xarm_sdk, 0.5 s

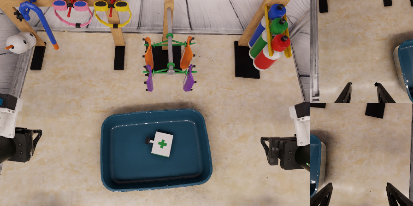R 252 -329 218, 52 6 -85, 10 -100 -1, 87. L 255 322 222, 52 -7 -85, -9 -100 2, 42. Camera 154 -4 754, 34 1 -94, 2 -100 0
right.set_servo_cartesian([251.9, -329.2, 217.9, -179.4, -31.3, 5.2])
right.set_gripper_position(795)
left.set_servo_cartesian([255.3, 321.6, 222.1, 178.5, -31.8, -4.5])
left.set_gripper_position(382)

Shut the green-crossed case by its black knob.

finish()
